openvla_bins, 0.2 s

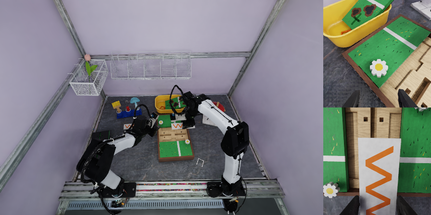R 140 112 859, -26 62 74, -7 -77 63, 45. L -38 121 906, 54 -15 83, 76 50 -41, 48. Camera 877, -1 -64 -77

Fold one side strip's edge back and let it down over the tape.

128 128 128 128 128 128 93 134 127 137 128 128 128 136
